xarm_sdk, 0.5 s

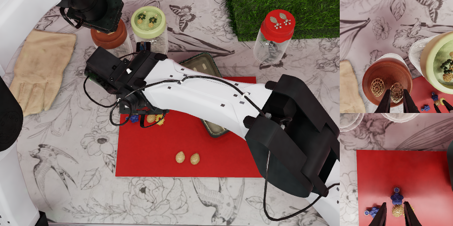R 311 97 47, 35 3 -93, 3 -100 -2, 26. L 455 178 138, 27 -12 -95, -37 -93 1, 18. Camera -1 4 720, 39 6 -92, 2 -100 -6
right.set_servo_cartesian([311.4, 96.7, 47.0, -178.8, -20.8, 1.4])
right.set_gripper_position(235)
left.set_servo_cartesian([454.7, 178.3, 138.2, 179.5, -17.3, -21.7])
left.set_gripper_position(163)

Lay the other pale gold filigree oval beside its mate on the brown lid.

right.set_servo_cartesian([309.3, 94.3, 26.6, -180.6, -19.3, 2.0])
right.set_gripper_position(238)
left.set_servo_cartesian([454.5, 178.8, 130.2, 179.6, -16.2, -21.8])
left.set_gripper_position(144)
